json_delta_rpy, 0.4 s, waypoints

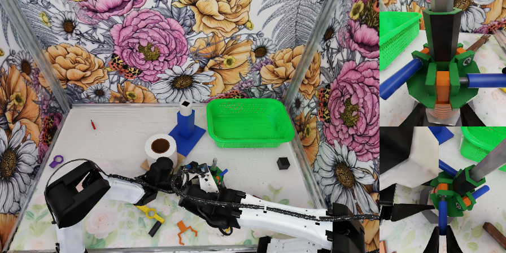R 195 -130 141, 71 -4 -70, 18 -96 23, 10. L 255 -108 90, 18 -93 -33, -98 -19 -1, 43. Camera -145 -50 876, 65 -1 -76, -2 -100 0

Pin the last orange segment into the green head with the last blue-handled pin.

{"right": {"position": {"x": 5.9, "y": 2.1, "z": 0.8}, "rotation": {"roll": -0.4, "pitch": -0.1, "yaw": 0.0}, "grip": 0.00}, "left": {"position": {"x": -0.5, "y": 0.2, "z": -0.4}, "rotation": {"roll": 0.0, "pitch": -0.1, "yaw": -0.2}, "grip": 0.00}}
